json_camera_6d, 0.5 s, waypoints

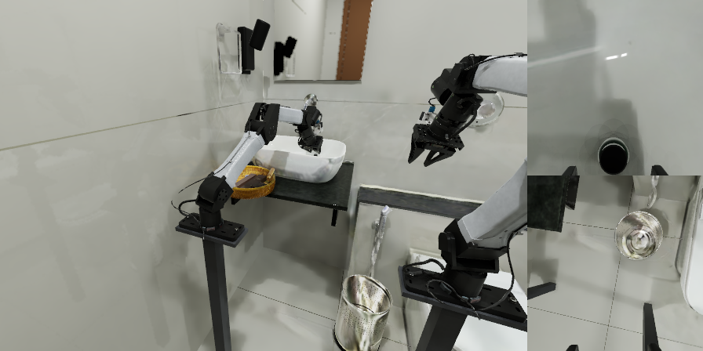R 426 -41 645, -6 68 73, 96 24 -14, 39. L 252 -120 1157, 41 49 77, 79 23 -57, 43. Camera 429, 0 -93 -38
{"right": {"position": [0.426, -0.041, 0.645], "rotation": [0.267, -0.698, 0.665, 0.962, 0.237, -0.137], "gripper": 0.039}, "left": {"position": [0.252, -0.120, 1.157], "rotation": [0.456, -0.841, 0.292, 0.789, 0.229, -0.570], "gripper": 0.043}}

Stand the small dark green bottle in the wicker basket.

{"right": {"position": [0.426, -0.041, 0.645], "rotation": [0.265, -0.699, 0.664, 0.962, 0.237, -0.136], "gripper": 0.040}, "left": {"position": [0.259, -0.087, 1.181], "rotation": [0.440, -0.858, 0.266, 0.792, 0.230, -0.566], "gripper": 0.045}}
